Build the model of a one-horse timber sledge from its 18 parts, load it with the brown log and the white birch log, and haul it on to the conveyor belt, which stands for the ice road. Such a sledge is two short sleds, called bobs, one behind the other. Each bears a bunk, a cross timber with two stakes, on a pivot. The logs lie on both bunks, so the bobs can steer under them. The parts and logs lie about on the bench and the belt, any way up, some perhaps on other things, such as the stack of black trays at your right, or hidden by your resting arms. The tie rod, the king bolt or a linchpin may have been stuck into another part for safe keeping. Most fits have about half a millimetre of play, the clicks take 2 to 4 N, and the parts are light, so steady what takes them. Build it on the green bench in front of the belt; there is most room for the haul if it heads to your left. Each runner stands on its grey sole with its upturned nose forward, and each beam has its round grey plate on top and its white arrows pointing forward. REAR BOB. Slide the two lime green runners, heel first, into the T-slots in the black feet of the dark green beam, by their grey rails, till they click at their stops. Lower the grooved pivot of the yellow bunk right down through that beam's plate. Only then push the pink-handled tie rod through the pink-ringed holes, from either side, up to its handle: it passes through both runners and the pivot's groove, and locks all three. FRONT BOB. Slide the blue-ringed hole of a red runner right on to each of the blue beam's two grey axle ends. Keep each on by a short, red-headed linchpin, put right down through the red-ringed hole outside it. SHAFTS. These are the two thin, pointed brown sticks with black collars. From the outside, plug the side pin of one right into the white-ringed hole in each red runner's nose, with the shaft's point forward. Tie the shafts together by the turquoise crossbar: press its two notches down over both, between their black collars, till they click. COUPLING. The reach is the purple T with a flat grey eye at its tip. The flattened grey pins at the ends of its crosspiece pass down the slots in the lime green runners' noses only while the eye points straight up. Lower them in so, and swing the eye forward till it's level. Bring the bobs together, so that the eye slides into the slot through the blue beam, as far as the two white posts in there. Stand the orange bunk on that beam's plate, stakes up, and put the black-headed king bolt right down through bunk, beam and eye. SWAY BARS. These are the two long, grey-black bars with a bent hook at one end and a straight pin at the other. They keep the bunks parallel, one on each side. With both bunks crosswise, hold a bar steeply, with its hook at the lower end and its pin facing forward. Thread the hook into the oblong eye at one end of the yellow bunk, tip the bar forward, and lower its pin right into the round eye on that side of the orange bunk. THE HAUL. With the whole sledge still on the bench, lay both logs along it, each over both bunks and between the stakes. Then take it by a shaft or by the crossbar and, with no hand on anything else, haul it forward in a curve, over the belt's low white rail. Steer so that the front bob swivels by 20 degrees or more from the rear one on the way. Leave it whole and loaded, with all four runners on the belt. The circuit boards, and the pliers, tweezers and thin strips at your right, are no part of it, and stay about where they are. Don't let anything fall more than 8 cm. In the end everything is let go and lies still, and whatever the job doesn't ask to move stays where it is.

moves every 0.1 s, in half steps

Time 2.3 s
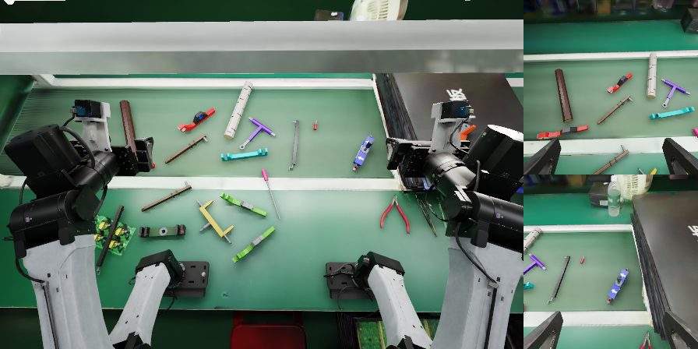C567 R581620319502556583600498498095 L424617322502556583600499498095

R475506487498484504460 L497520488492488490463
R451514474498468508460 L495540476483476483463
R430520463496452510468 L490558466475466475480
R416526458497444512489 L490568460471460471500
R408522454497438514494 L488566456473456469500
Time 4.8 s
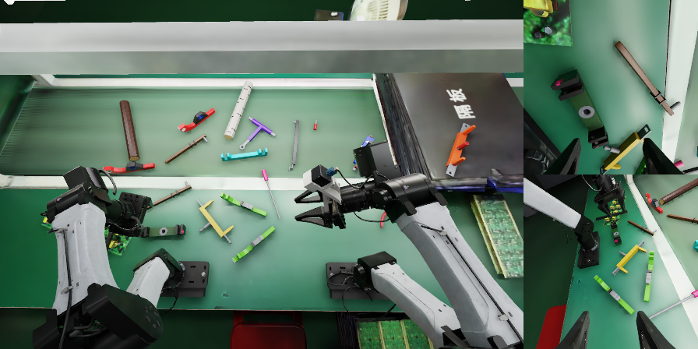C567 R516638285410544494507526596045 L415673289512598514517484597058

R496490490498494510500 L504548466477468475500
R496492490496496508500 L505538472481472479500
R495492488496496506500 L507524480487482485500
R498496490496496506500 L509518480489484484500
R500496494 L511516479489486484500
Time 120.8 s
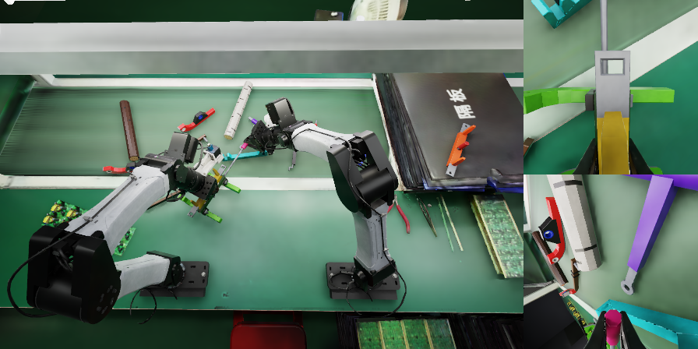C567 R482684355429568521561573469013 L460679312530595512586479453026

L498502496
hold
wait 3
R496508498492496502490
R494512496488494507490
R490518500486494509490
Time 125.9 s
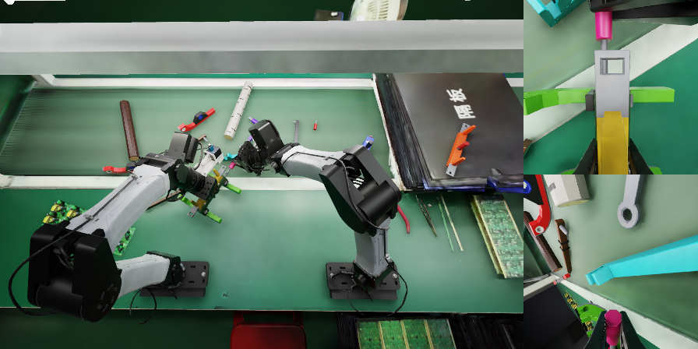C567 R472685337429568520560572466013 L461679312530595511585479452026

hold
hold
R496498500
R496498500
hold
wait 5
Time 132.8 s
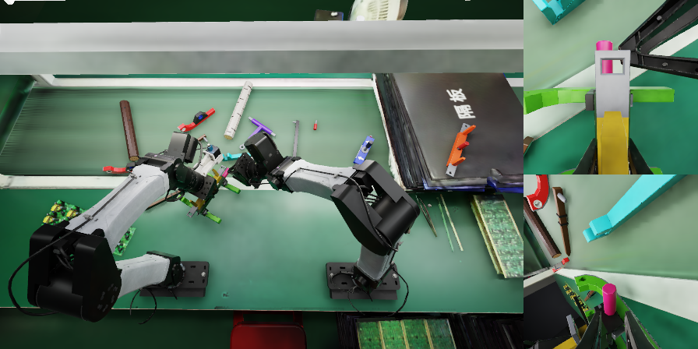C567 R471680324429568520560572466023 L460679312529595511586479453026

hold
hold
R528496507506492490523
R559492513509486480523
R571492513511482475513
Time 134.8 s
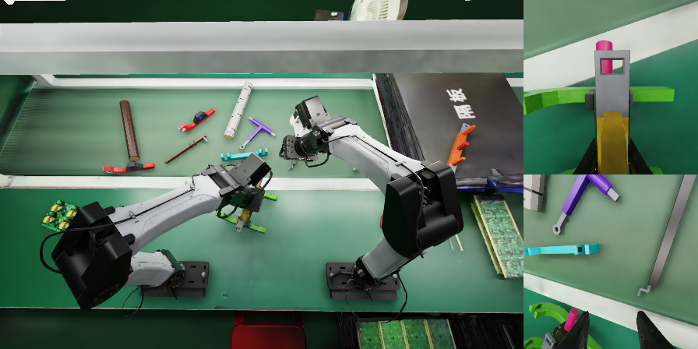C567 R519674338465591521594534511045 L492680303518597514594487470026

R586486496508474466500 L581492510510470506490
R586486496508472466500 L580492508508470508490
R586482498510472465500 L576492507508470510490
R584482500509474468500 L572494507506472510490
R586482500510474465500 L572494505509472512490
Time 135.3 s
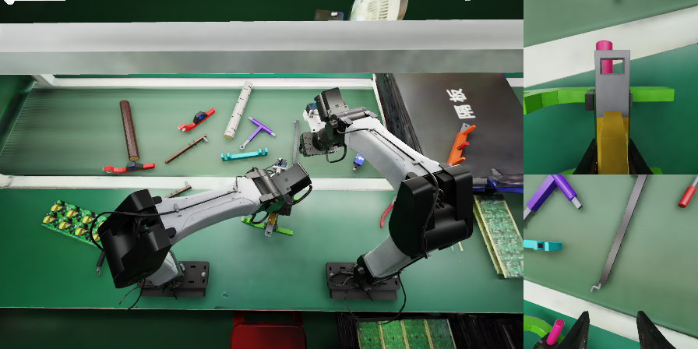C567 R535672341479594525596515526045 L511679300513598517597491479026

R586480502510472465500 L570496503507472514490
R580480500509474468500 L566496503509472514490
R582480504509474468500 L564496501509472514490
R584478506510472465500 L562498499509472516490
R578480505509474468500 L556498500507474518490
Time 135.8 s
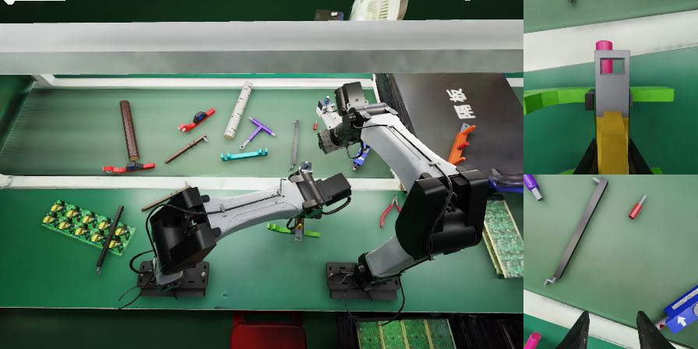C567 R551669346492595532592495539045 L529678297507598520599495488026

R574478505509474470500 L558500501509476516490
R570478507509474470500 L556500503509478514490
R570478509511476469500 L560498505511480512490
R554480508509480476500 L542500508510484510490
R550482504507486480500 L535508510510486508490
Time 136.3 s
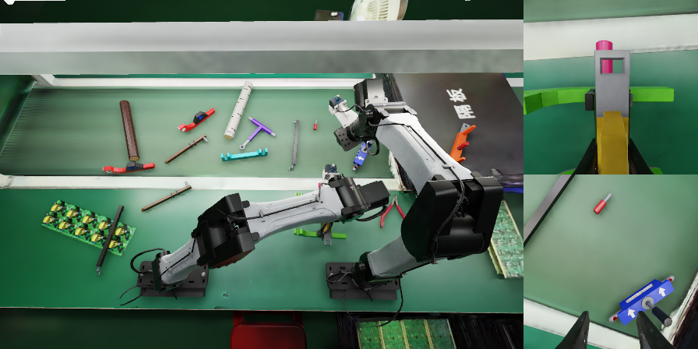C567 R564666349503593537585478548045 L544677296505598521600496495026

R546486498505490484500 L525512513510488508490
R546490494503492486500 L531514517510490504490
R542492492501494488500 L531516517510490502490
R534498488500494490500 L525514515510492504490
R523502487498496492500 L517510515510492504490
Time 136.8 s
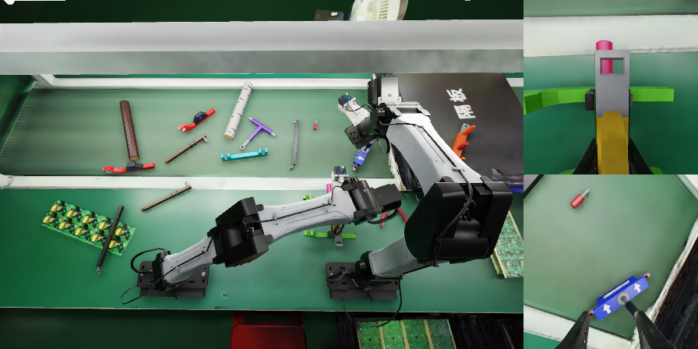C567 R572663351508591541581470550045 L552679295506597522600495498026

R513504485498498494500 L503514516510494506490
R505504484 L491518514508494508490
R501506482 L487522515508494510490
R501506480 L485528515508494510490
R499506480 L483532515508494510490
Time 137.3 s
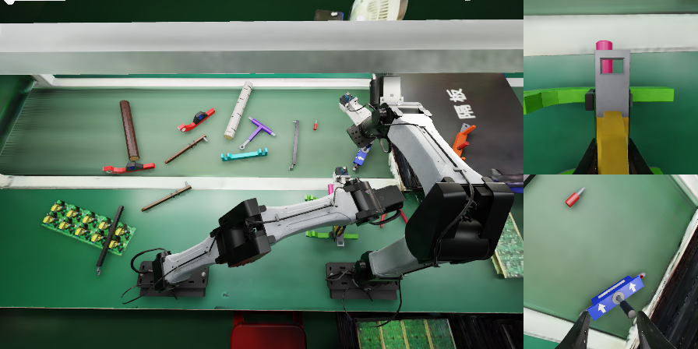C567 R574663351510590543580467551045 L552680295505597522600495498026

R499506480 L485532515508494510490
R499506484 L491522516508494508490
R499506488 L497512518508494504490
R500506490 L497512518510494504490
R500504492 L497512518510494504490
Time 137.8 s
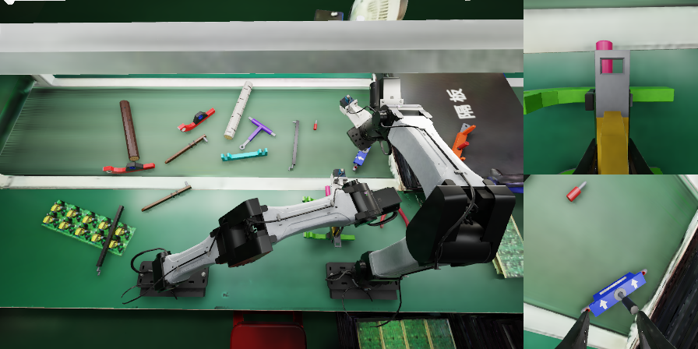C567 R574664349510590541580468551045 L551682295503597522600497499026

R500502494 L497512518510494504490
L497512514508496504490
L496510510504498504490
L498504506
L500500504
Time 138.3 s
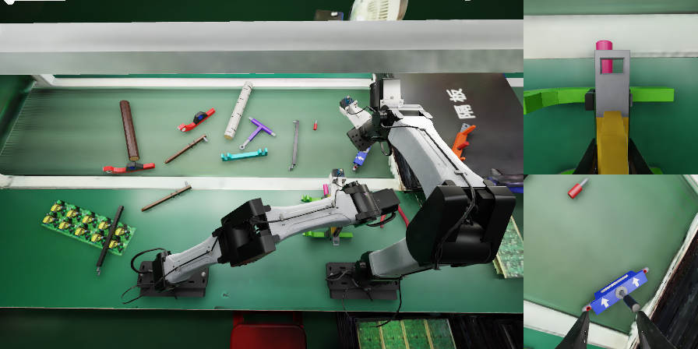C567 R574664349510591541580468551045 L551684297501597526600499500026

L502496502
L502494502
L502494502
L500496502
L498498500
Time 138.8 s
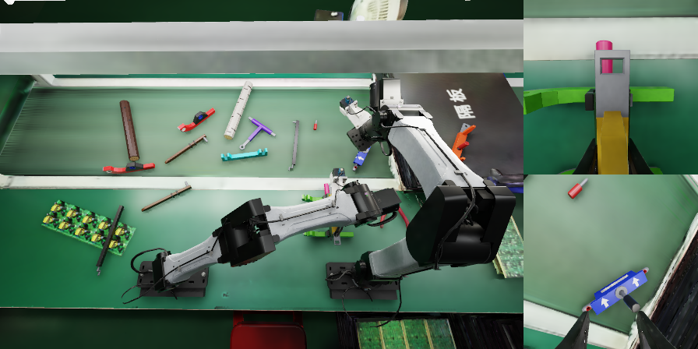C567 R574664349510591541580468551045 L551684297501597526600498501026

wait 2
L498504502500498500490
L496508506
L496510504
L496512502
L496512502
L496510500
L490508498500498504514
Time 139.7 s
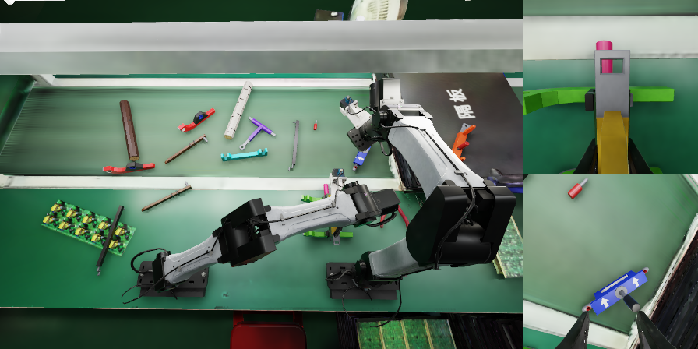C567 R574664349510591541580468551045 L551685297501597526600499501026

L484508497498498508514
L484486493498498508513
L483466485498500508500
L495450486500500502500
L501444488500500498500
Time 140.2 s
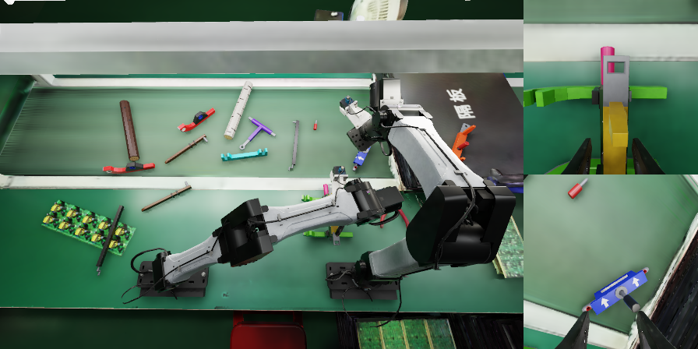C567 R574664349510591541580468551045 L551680297500596526600499501039

L499460488
L495478486
L491496486
L491498488
L493498488
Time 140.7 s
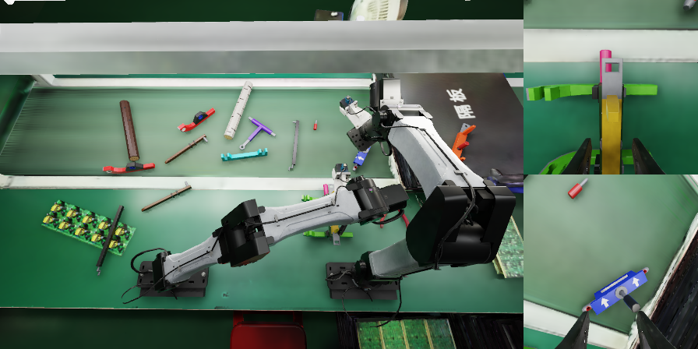C567 R574664349510591541580468551045 L551676297501596527600498502039

L496498490
L498498490
L498498492
L498498496
hold
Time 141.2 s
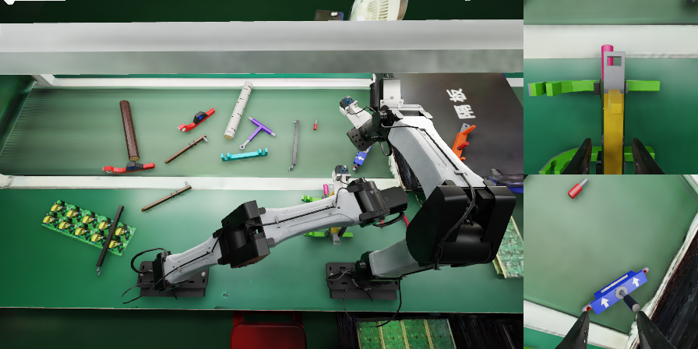C567 R574664349510591541580468551045 L551676296500596526600499501039

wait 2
R502502500492492492500 L478478509502502492500
R504506498483484485500 L459458520505504486500
R506506498481482483500 L459448524507504480500
R510510500479480481500 L461436528509506478500
R510514496475480479500 L459446532509504480500
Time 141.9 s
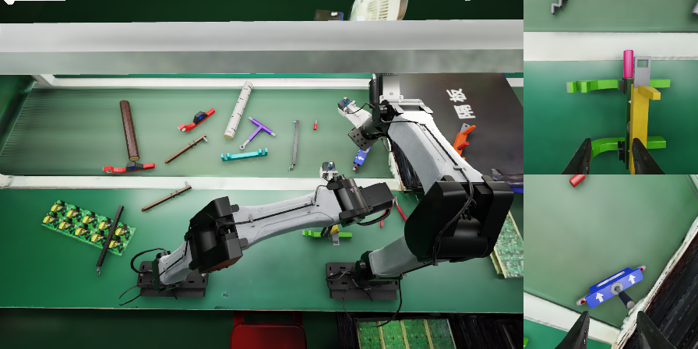C567 R576663349514592536573466559045 L540669296505596528600495500039

R510514496473478477500 L445456526507506484500
R508512496479484481500 L463468522505506488500
R508512494477482481500 L463462522505506488500
R510512492477482479500 L461460522507506486500
R512510495475480477500 L439460521505506488500
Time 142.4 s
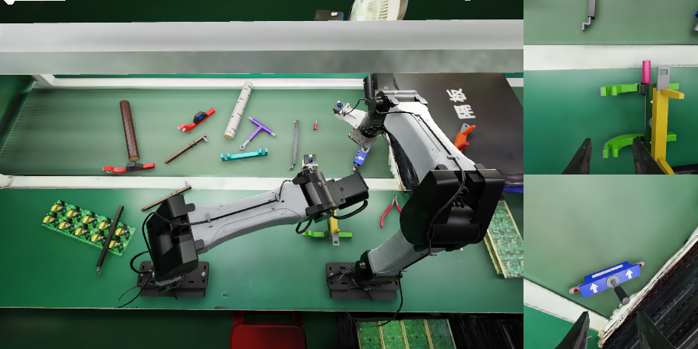C567 R577664348520594528562466571045 L528662298509595531600490499039

R508512494479484481500 L457464520505506488500
R510510494477484481500 L461460520505506486500
R512510493475482479500 L459464518503508488500
R512510497473480477500 L441464517504508490500
R510512496479484483500 L461468516504506490500
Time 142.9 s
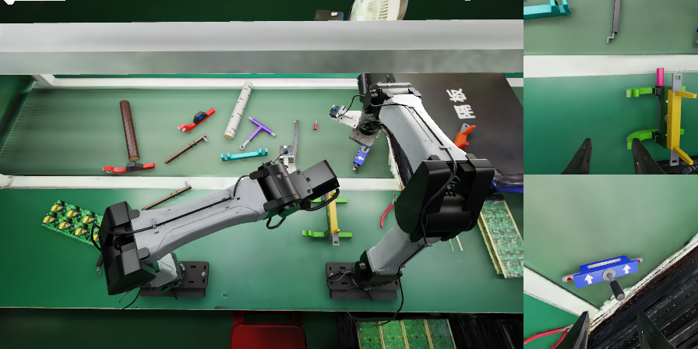C567 R579664349528594521551467580045 L515654301514593533599485498039

R510512494477484481500 L461466514503508488500
R510510494477484481500 L454468512501510488500
R510510498475480477500 L439466513502510490500
R510512496473480477500 L435454515503510486500
R512512495473478475500 L436452511505512486500
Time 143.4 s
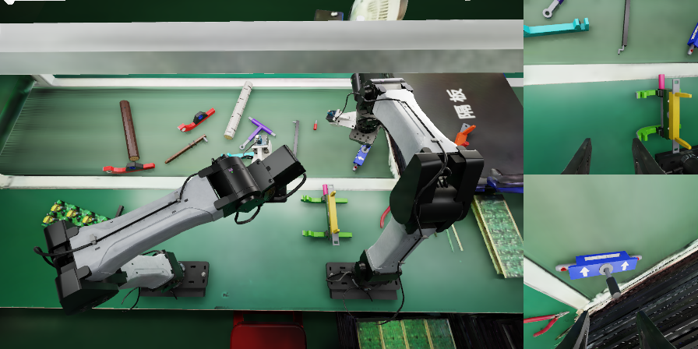C567 R580664349535592516539470587045 L502645303522591536597478497039

R512510495473480475500 L436460509503514488500
R512510495473480477500 L443466513504510490500
R512508495475482479500 L453470514504506492500
R512508493477484481500 L463476514504504492500
R510508492479488483500 L471482513502504494500
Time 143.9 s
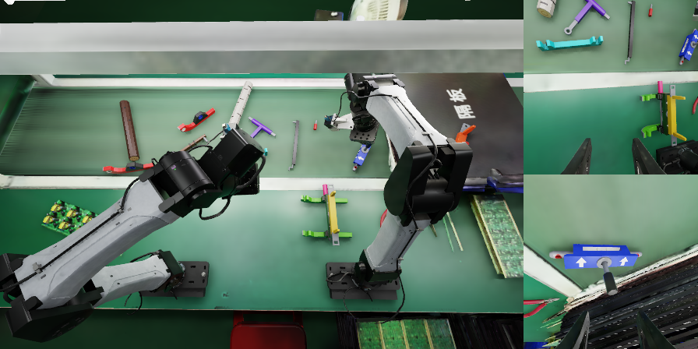C567 R581664350543590511527476593045 L490637306528588539596471496039

R508510494481490485500 L476486511502504494500
R506510496483490487500 L484490511502504494500
R506510496483492489500 L490490508502504494500
R508510496479486481500 L496496506502504496500
R510510498473480475500 L502500506
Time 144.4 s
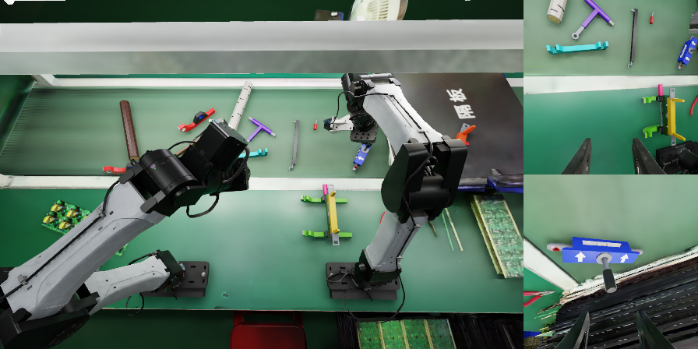C567 R582664350548587509520479596045 L486634307529587540595469497039

R512512497467472467500 L506502506
R516512497462470466500 L506502506
R514512497463472468500 L506502506
R512514497465474470500 L506502506
R510510496473482477500 L506500506
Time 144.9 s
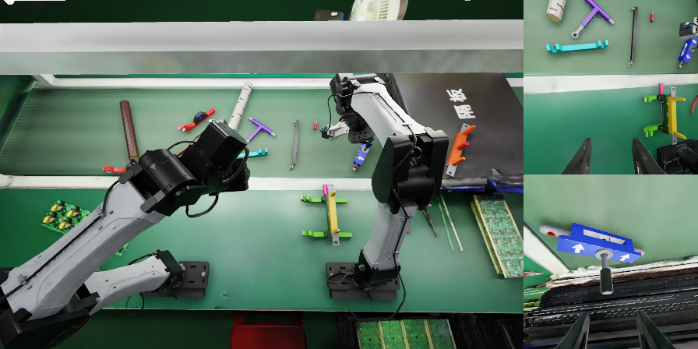C567 R583666352559580505502492600045 L486635307529587539595470497039

R508508492479488483500 L508498506
R508502492485494489500 L508496506
R508504492488496491500 L506498506
R506504492488496491500 L504500504
R506506492488498493500
